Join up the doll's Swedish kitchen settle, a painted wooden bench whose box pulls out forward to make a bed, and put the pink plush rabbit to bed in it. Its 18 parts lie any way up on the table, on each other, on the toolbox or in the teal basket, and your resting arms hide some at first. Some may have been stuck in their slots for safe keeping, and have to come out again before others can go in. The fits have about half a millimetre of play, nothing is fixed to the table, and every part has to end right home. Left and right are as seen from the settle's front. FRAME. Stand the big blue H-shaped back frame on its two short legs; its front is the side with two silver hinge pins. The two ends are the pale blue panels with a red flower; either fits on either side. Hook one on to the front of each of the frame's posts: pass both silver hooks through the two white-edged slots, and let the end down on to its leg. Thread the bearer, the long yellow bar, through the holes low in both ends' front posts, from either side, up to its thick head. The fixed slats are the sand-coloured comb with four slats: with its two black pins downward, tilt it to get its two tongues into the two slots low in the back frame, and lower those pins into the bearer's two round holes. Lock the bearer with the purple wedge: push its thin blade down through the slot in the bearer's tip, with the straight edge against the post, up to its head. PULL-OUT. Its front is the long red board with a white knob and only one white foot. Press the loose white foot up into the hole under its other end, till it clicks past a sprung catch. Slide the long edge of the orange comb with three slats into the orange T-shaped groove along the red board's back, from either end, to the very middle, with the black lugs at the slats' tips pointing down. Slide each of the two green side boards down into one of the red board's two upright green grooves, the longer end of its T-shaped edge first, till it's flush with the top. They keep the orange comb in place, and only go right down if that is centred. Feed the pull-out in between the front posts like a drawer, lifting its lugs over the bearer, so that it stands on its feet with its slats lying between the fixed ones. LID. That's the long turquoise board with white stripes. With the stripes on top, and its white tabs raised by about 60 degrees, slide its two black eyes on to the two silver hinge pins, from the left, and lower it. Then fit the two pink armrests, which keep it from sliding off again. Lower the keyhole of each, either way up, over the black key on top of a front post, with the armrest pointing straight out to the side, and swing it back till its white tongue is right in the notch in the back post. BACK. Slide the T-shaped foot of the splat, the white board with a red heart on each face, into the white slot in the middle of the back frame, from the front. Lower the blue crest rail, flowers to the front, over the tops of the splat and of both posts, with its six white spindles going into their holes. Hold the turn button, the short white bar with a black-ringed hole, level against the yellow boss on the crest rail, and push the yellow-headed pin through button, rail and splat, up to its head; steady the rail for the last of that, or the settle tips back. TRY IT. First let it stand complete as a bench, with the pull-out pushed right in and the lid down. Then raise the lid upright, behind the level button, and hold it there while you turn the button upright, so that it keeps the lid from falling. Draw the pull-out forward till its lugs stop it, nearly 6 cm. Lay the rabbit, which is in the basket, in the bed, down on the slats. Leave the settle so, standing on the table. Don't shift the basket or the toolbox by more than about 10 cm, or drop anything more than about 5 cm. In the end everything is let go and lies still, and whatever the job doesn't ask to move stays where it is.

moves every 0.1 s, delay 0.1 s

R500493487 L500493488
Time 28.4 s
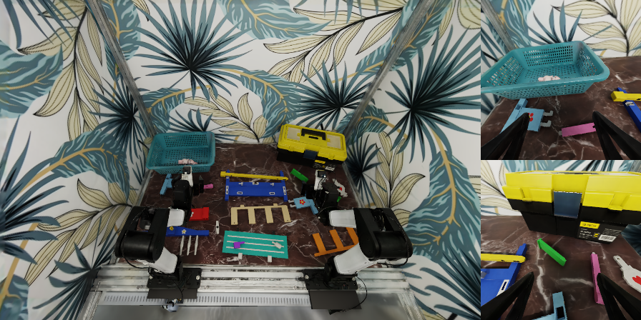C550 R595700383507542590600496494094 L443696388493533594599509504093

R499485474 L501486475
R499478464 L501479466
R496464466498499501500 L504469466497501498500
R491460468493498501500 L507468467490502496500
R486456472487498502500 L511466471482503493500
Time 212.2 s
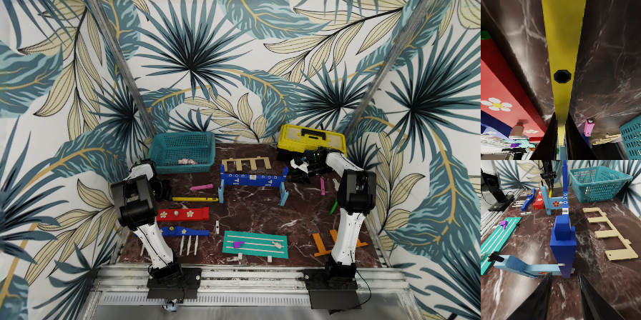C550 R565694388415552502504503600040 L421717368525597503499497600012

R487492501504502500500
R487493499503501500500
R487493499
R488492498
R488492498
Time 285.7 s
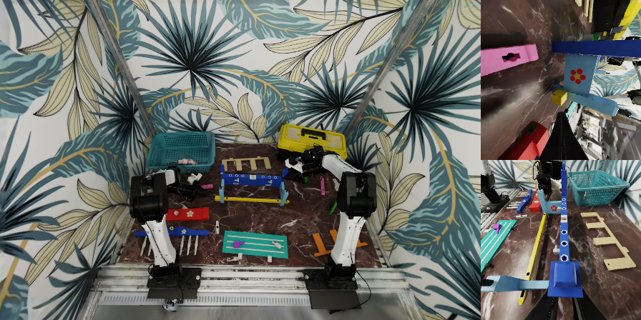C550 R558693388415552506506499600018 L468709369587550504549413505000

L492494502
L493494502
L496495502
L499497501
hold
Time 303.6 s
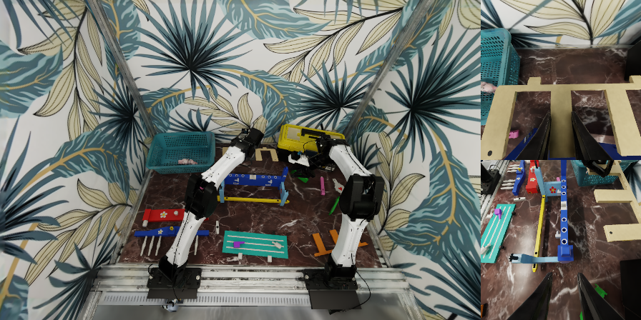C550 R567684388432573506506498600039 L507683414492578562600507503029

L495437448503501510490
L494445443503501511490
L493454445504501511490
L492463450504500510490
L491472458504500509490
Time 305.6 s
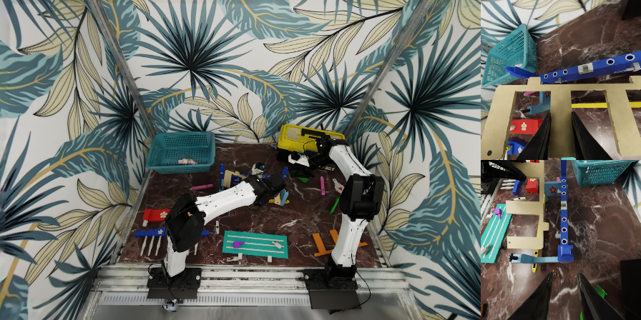C550 R567684388432573506506498600039 L509683368477569568591540491029

L498492499506498497490
L498491499506498497490
L497491500505499498490
L497488501505499497490
L497486502505499497490
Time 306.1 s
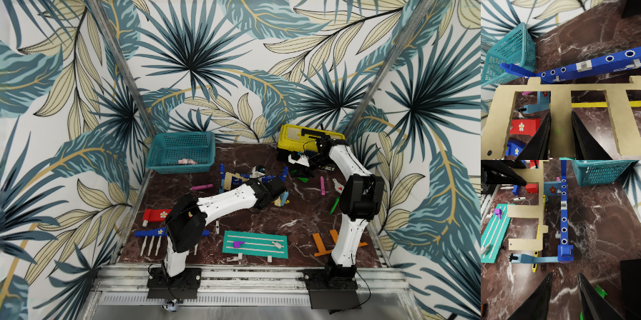C550 R567684388432573506506498600039 L509685367477568569591540491030

L496486501505499498490
L496485501505499498490
L496487501504499498490
L498492501503499499490
L499498501
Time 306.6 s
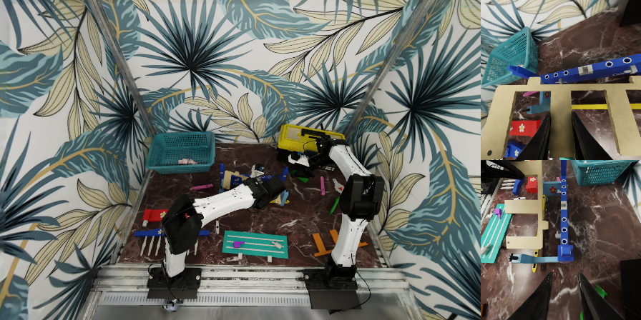C550 R567684388432573506506498600039 L508681367478566572592538493030

L500502500
L500503500
L500503500
L501503499
L501502500
L501502500
L500502500
L500502500
L500502500
L500502500
L500502500
L500502500
hold
L500502500
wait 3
R493507500
R487513501
R484515501499499500500
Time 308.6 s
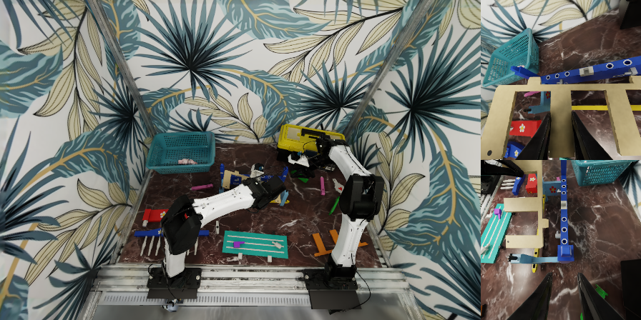C550 R567685387432573505506499600039 L508681367477565572592538494030

R487508503
R489507505
R491509504
R491511503
R490511502
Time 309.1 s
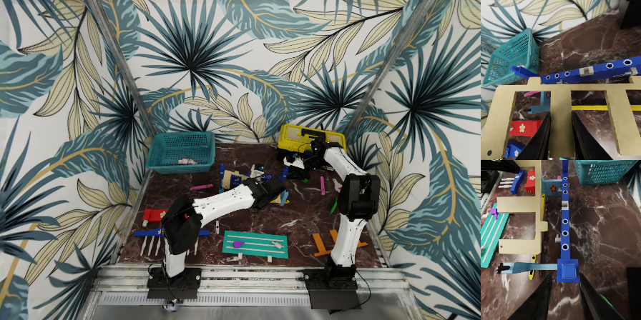C550 R562688387431573505505498600039 L508681367477565572592538494030

R491511502
R493509502
R493509502
R493509503
R494508502
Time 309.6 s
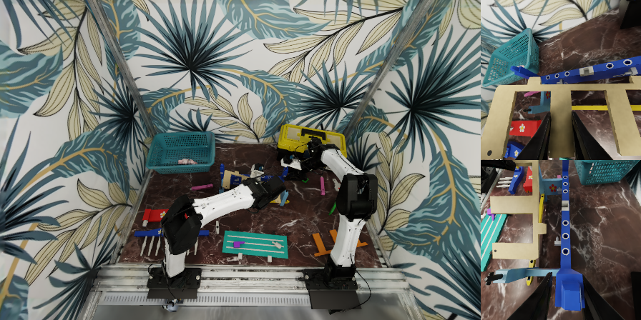C550 R560691388431573505505498600039 L508681367477565572592538494030

R496506502
R497506502
R498506501
R498506501
R498506500
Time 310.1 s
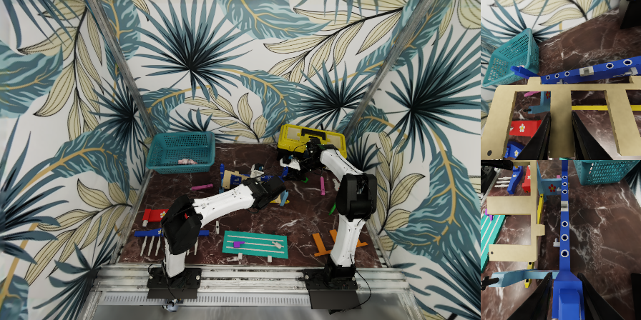C550 R559691388431572506505497600039 L508681367477565572592538494030

R498505500
R499505500
R500505500
R501505500
R501503500
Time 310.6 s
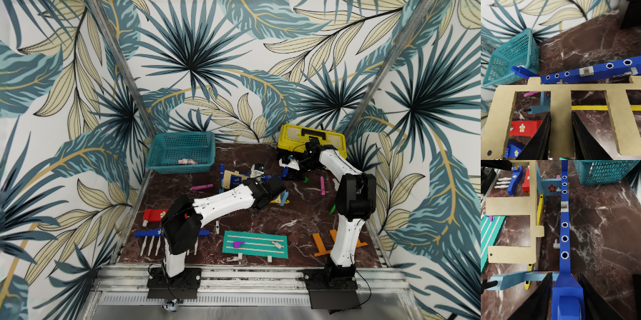C550 R558692388431572505506498600039 L508681367477565572592538494030

R501502500
hold
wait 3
R501501500500500500461
R501501500500500500461
R501501500500500500483
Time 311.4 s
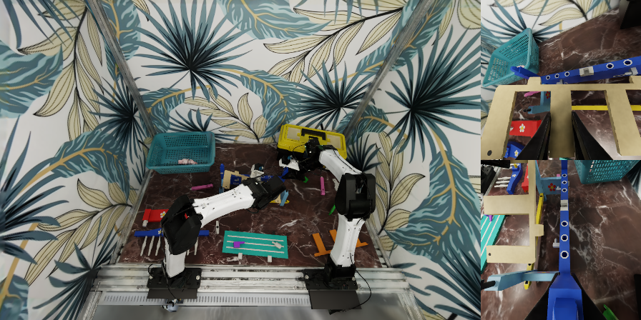C550 R558692388431573505506499600018 L508681367477565572592538494030

R501500500500500500483
R500500500500500500483
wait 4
L501503500
L502506500
L503509500
L504510501
L505509501
L506508502
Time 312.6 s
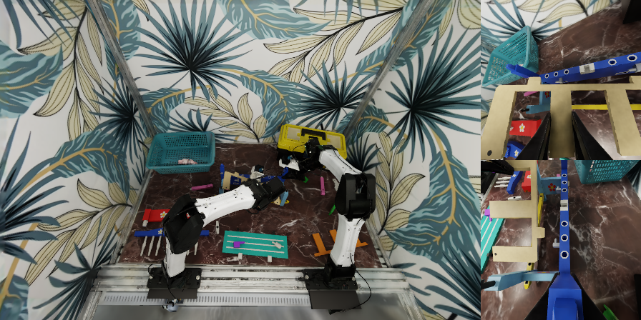C550 R558692388431573505506499600018 L508684367476566571591540494030

L506508502
L506507501
L506507501501499498490
L506507501
L507508501
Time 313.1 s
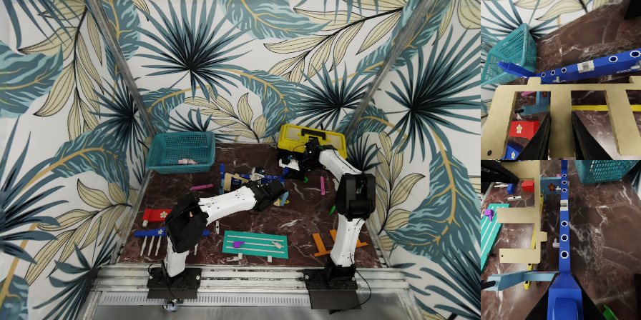C550 R558692388431573505506499600018 L509687367476566571591541494030

L507507501501499497490
L507507501501499497490
L507508501501499497490
L507509500501499497490
L507508500502500497490
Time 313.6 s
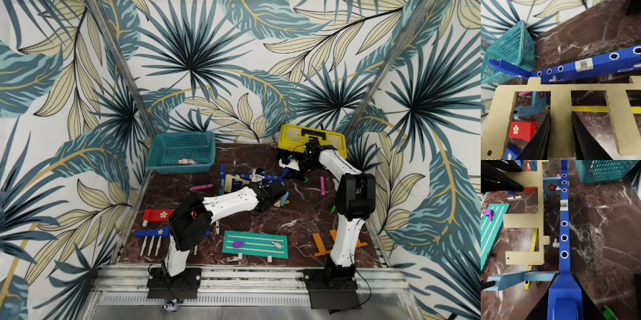C550 R558692388431573505506499600018 L510690368475566571591541494030

L505508500501500495490
L503508501501500494490
L503507501501499492490
L502505503502499491490
L503501503502499490490
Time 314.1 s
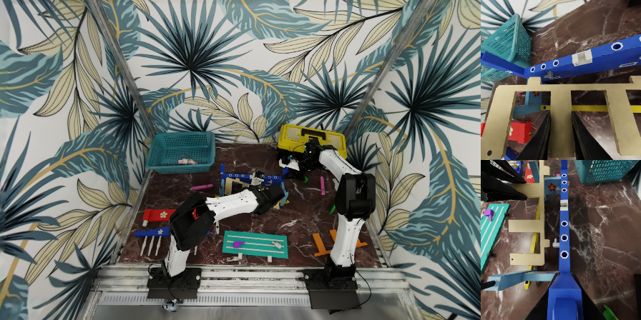C550 R558692388431573505506499600018 L510696367476567570592539494030

L501501502502500490490
L500501502501500490490
L500501501501500490490
L500501502501501490490
L501499502501501491490
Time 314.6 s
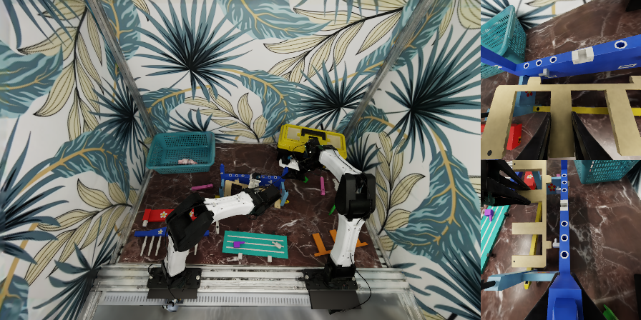C550 R558692388431573505506499600018 L509699367481568571595531496030

L501499502501501492490
L502499502501501492490
L501500502501501491490
L501500501500501491490
L502500501500501491490
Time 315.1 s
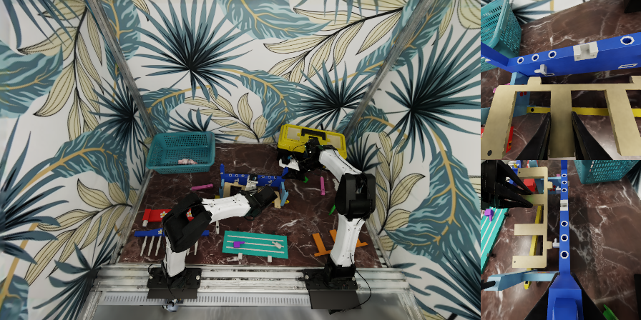C550 R558692388431573505506499600018 L509703367486570570597524496030

L502500501501501491490
L502501501501501491490
L502499501501501492490
L502499502500501492490
L502499501500501492490
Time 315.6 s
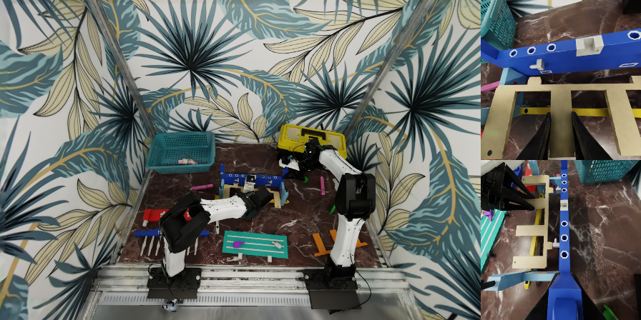C550 R558692388431573505506499600018 L508706367491571570599517496030

L501500501501501491490
L501501501501501491490
L501501501501501491490
L502498502501501493490
L501498502501501493490
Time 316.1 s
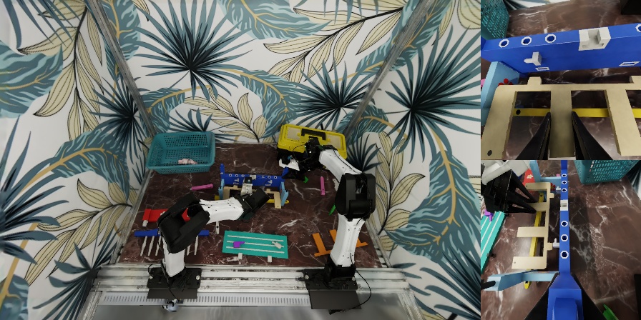C550 R558692388431573505506499600018 L508709367497571570599509496030

L501499502501501492490
L501498501501501493490
L501499501501501492490
L500499501501501492490
L500498502501501493490
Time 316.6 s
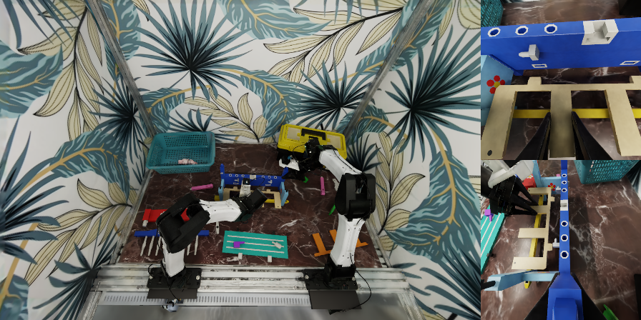C550 R558692388431573505506499600018 L508712367501572570600503495030

L501495502501500495490
L501492502501500496490
L501492502501500497490
L501492502501500497490
L501492502501500497490
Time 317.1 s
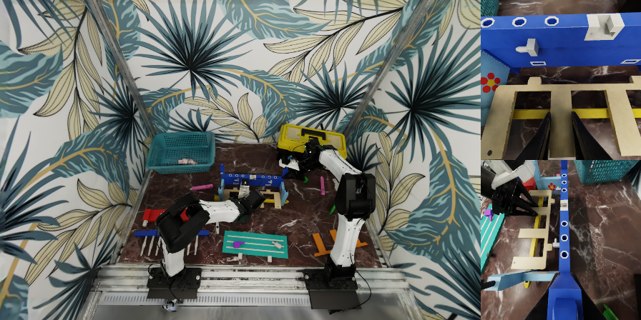C550 R558692388431573505506499600018 L508713367503572569600500495030

L501492502501500497490
L501492502
L501493502
L501496501
hold
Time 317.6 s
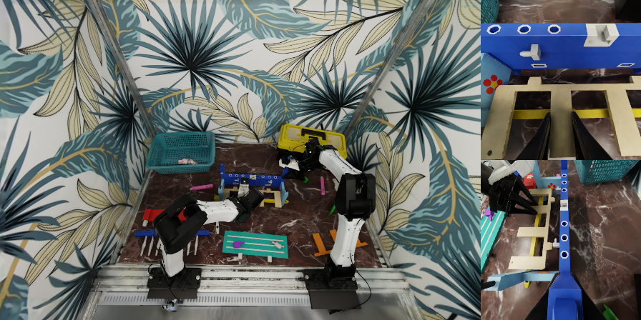C550 R558692388431573505506499600018 L508711368505572570600498495030

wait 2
L501500504
L501500507
L501500508
L502500510
L503499512
L503499512
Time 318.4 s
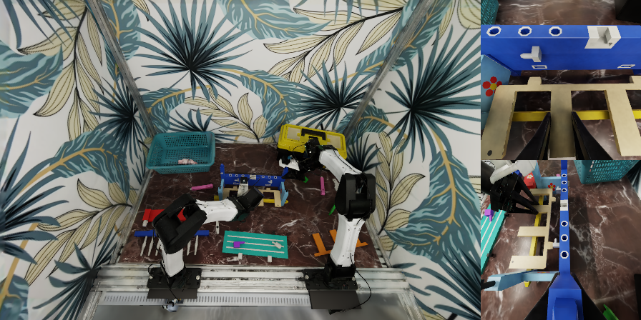C550 R558692388431573505506499600018 L508711368506572569600497494030

L503502513498500501490
L503505512494500502490
L503508511491500502490
L503512508489501502490
L502513503490502503490
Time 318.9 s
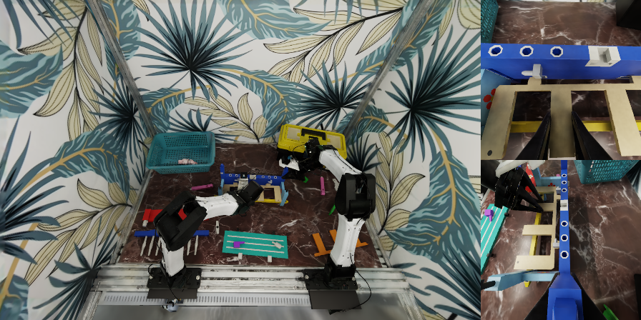C550 R558692388431573505506499600018 L508709373506574567600496496030

L502514499493502503490
L502511499495501502490
L502510499497501502490
L503509500497501502490
L502508501
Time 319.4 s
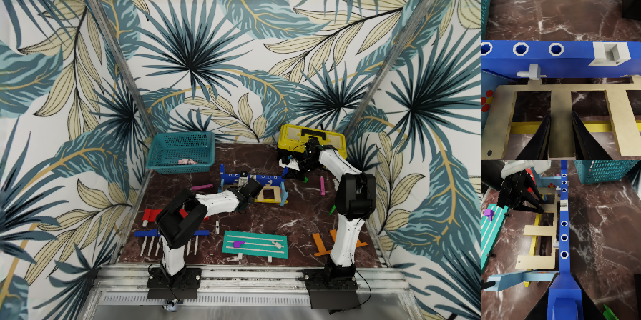C550 R558692388431573505506499600018 L508711373506578563600497495030

L502507501
L502503501
hold
hold
hold
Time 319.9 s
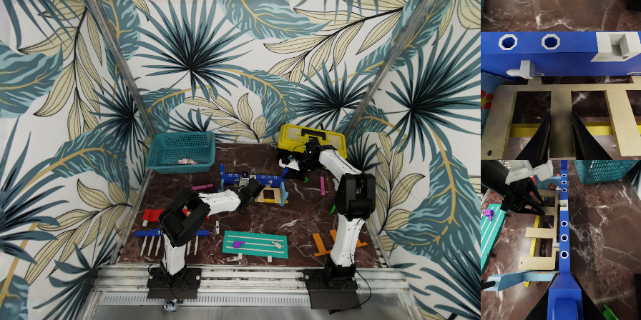C550 R558692388431573505506499600018 L509713373505579561600498495030

hold
hold
L501501499
L502501498
L502501498
L502500499
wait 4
L499500502
L498500505
L498500506
L500499506
L499499506
L499499506
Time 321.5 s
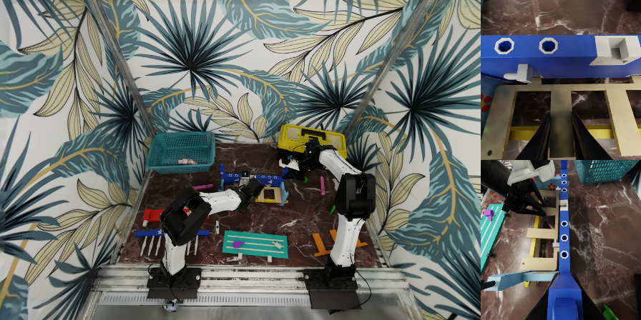C550 R558692388431573505506499600018 L509713374505579561600498495030

L499500505
L499501503
hold
hold
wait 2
L499501503
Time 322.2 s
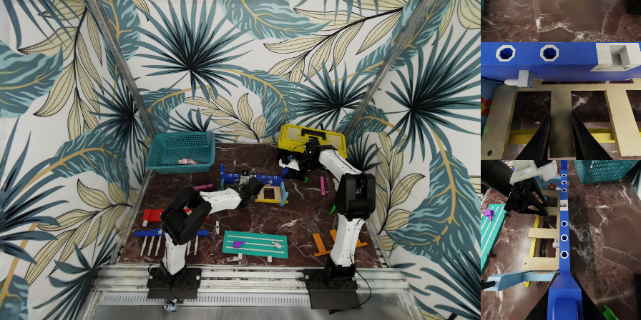C550 R558692388431573505506499600018 L509713376504579561600498495030

L500501504
L500501503
L500501502
hold
hold
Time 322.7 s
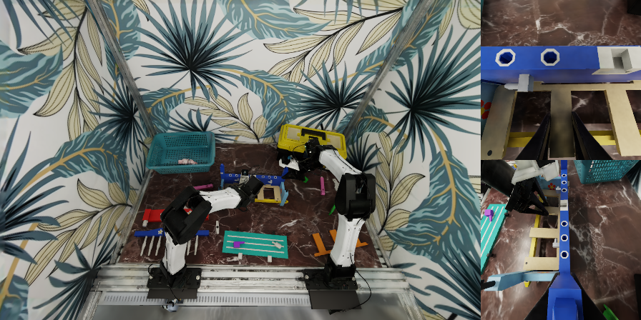C550 R558692388431573505506499600018 L509713376505579561600498495030

R500500500500500500517
R500500500500500500517
R500500500500500500515
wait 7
R508494500
R516487500
